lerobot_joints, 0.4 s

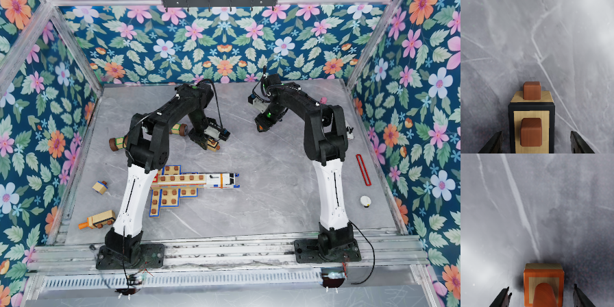R joints 14 136 112 -51 -6 -27, 495 -156 24, 18 17 -97, 68 -73 0, 54. L joints -24 141 122 -72 15 96, 413 71 32, -14 -22 -96, -86 51 1, 54. Camera -148 10 877, 51 -2 -86, -3 -100 1
{"right_j1.pos": 14.0, "right_j2.pos": 136.2, "right_j3.pos": 112.2, "right_j4.pos": -51.3, "right_j5.pos": -6.4, "right_j6.pos": -26.9, "right_grip.pos": 56, "left_j1.pos": -24.5, "left_j2.pos": 140.8, "left_j3.pos": 122.0, "left_j4.pos": -71.9, "left_j5.pos": 15.5, "left_j6.pos": 96.2, "left_grip.pos": 56}

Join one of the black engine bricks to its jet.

{"right_j1.pos": 13.9, "right_j2.pos": 137.0, "right_j3.pos": 112.6, "right_j4.pos": -50.3, "right_j5.pos": -6.3, "right_j6.pos": -26.5, "right_grip.pos": 55, "left_j1.pos": -24.6, "left_j2.pos": 141.2, "left_j3.pos": 121.3, "left_j4.pos": -70.0, "left_j5.pos": 14.9, "left_j6.pos": 95.5, "left_grip.pos": 56}
